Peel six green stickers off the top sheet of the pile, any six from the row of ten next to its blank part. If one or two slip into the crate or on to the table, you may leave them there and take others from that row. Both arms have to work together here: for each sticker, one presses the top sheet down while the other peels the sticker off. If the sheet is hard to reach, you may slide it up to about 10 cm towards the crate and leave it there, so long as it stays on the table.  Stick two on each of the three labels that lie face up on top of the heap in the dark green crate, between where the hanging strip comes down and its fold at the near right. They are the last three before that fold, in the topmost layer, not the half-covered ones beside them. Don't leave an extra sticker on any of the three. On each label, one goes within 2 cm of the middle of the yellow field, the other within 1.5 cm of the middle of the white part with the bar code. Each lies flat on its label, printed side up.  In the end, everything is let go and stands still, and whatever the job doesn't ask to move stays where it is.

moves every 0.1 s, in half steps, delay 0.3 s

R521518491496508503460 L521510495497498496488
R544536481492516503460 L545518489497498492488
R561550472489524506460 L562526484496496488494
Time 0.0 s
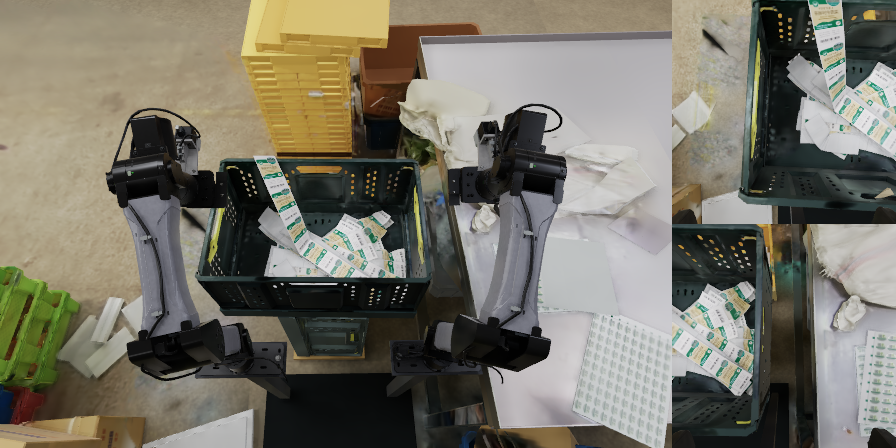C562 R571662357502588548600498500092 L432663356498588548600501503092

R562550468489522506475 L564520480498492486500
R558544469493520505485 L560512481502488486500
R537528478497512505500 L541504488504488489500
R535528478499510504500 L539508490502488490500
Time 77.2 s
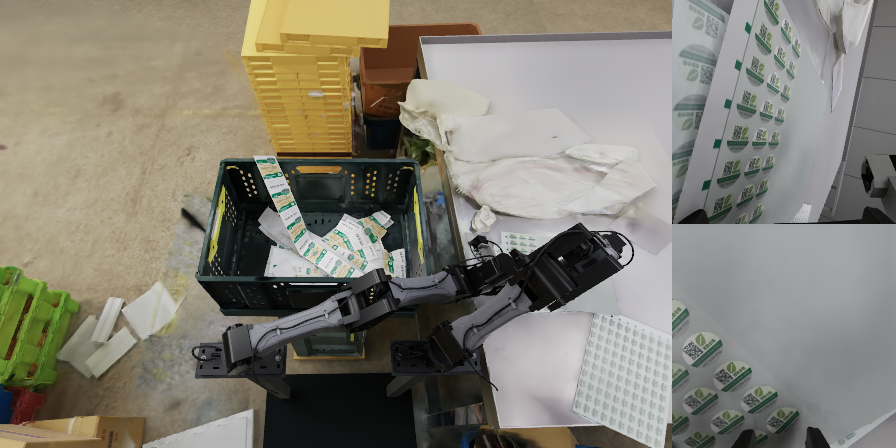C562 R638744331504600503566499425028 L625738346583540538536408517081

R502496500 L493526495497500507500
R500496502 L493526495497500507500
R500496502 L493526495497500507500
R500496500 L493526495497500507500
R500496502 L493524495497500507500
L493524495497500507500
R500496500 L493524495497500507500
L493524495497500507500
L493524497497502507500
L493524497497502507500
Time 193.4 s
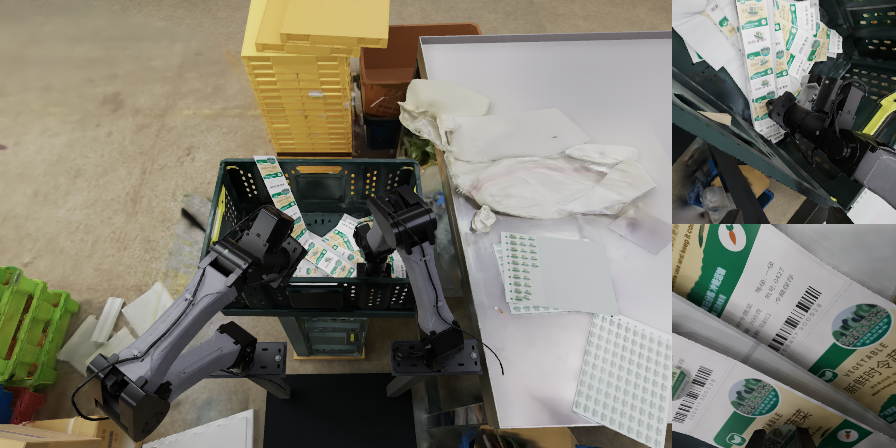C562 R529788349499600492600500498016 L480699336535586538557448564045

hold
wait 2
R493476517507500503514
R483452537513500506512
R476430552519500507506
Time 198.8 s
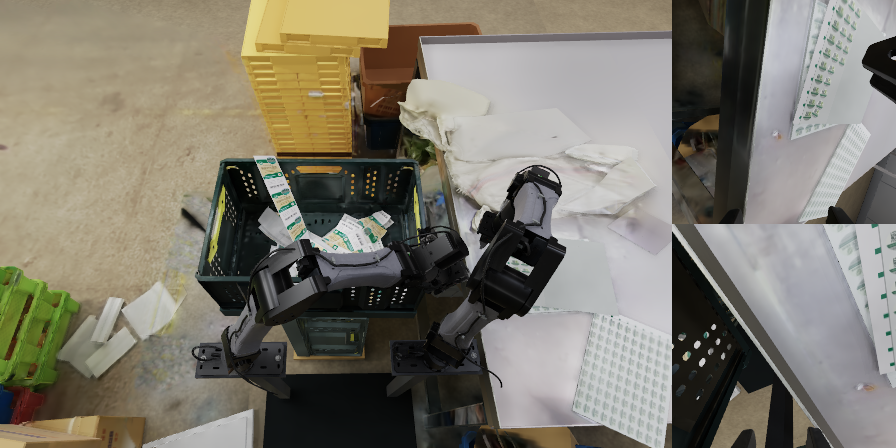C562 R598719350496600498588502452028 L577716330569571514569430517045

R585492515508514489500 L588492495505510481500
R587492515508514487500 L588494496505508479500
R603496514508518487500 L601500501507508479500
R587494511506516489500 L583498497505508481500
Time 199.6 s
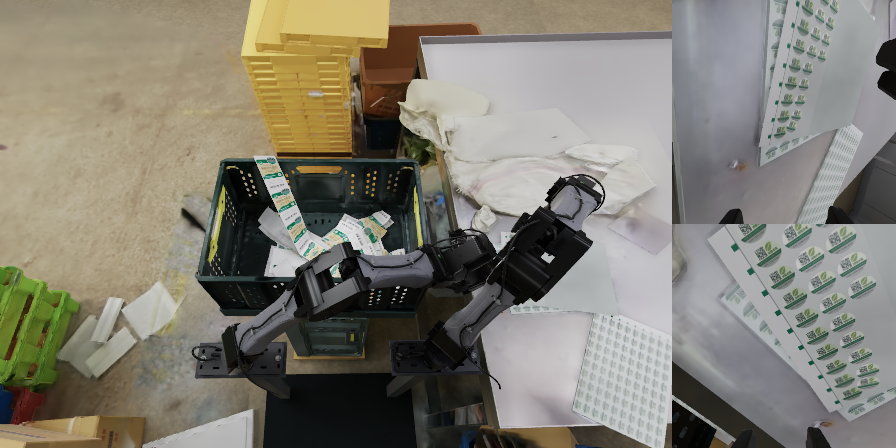C562 R621724350497600500576502435028 L597725332573567512566426512045

R592526508504520489500 L593514498505506481500
R572534509504514489500 L588518495503506481500
R556534508504510489500 L584518491503506483500
R542526510504506487500 L572528483502506488500
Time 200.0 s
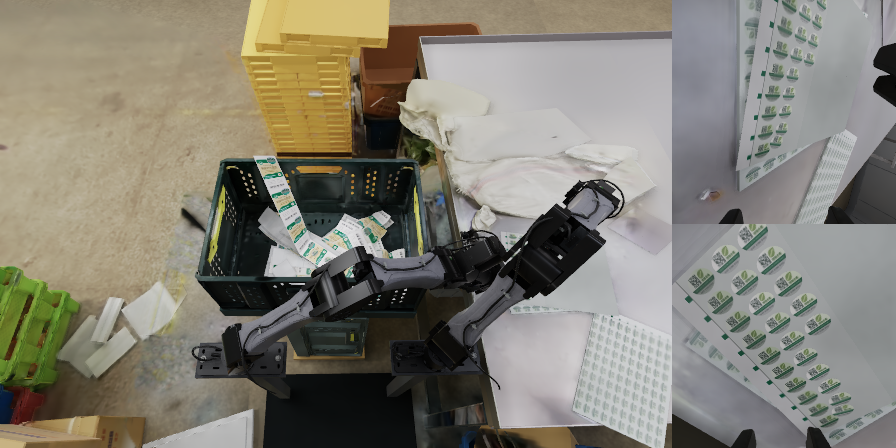C562 R631728351498600501570502429028 L607728334577563512562422510045

R536524509504504487500 L563536476500504490500
R527518506502504490500 L542532473499504494500
R522526499501504492500 L528536473
R520530497499502494500 L521530479
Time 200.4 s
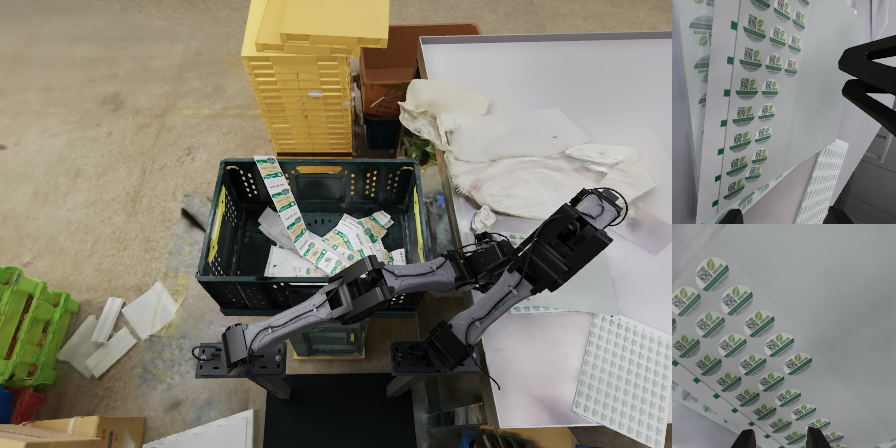C562 R637735352500600502567502426028 L619734335581557512557418508045

R517524495499502494500 L522516484501500494500
R519524495499502494500 L520512487501500492500
R519522495501502494500 L520508487501500492500
R519522495499502494500 L520506487500500490500
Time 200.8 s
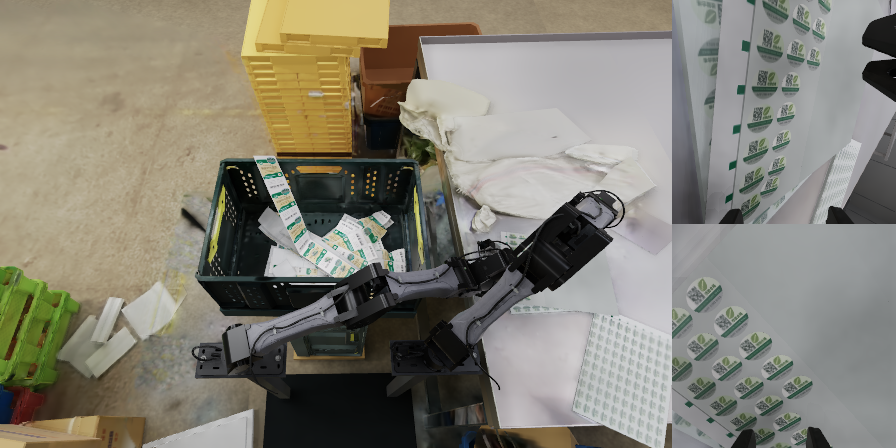C562 R638740352501600503567502425028 L620741333580559510559419508045

R517518495 L523502488500500490500
R516508496 L523502488500500490500
R514502496 L523508488500500490500
R513498494 L520514487500500490500
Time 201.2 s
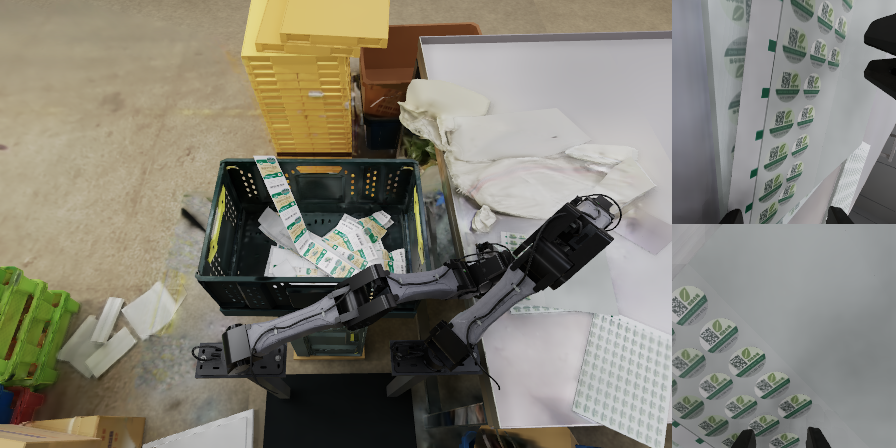C562 R639743352501600503566502425028 L620743333579560510559420508045

R513498494 L518520487501500492500
R511498494 L516522485501500492500
R511498494 L516522485501500494500
R507498495 L514522486
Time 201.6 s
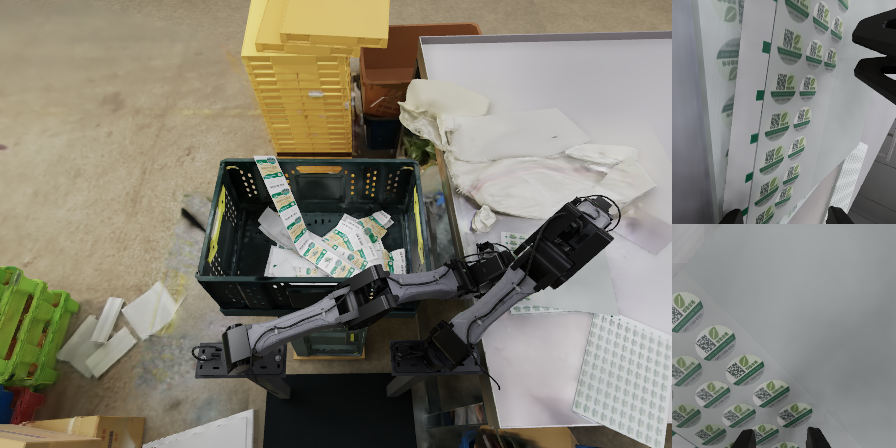C562 R639744353501600503566502425028 L621743333580559510558419508045

R506498497 L512522486
L512522486
L512522486
L510522486
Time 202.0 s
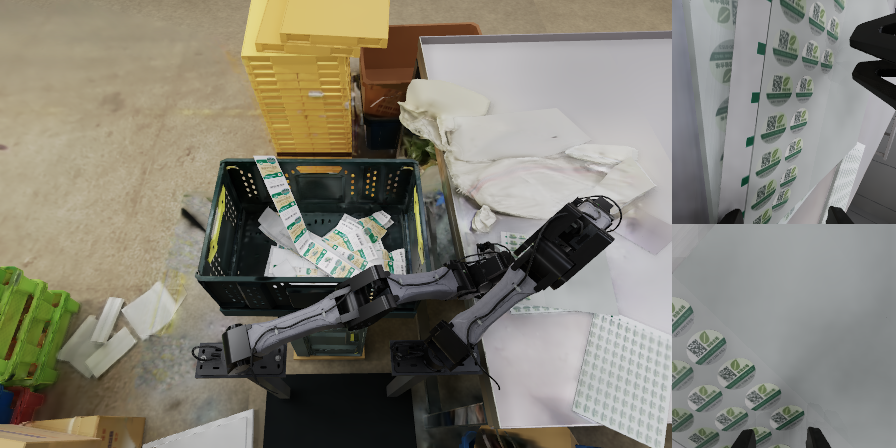C562 R640744352503600502566500425028 L621743333581558510557418507045

L504522487
L500522488
L498522488
L496522488
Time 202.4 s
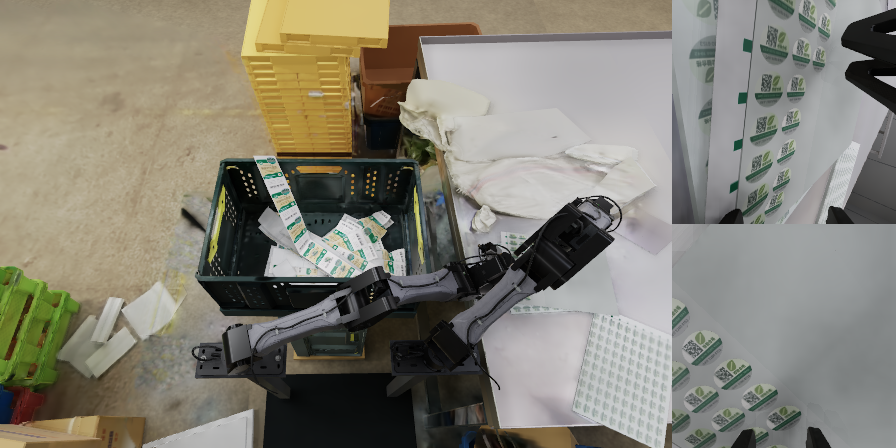C562 R641744352503600502566500425028 L623743333583555511554416506045

L497522490495502505500
L495522491495502505500
L495520491497502505500
L493522491497502507500
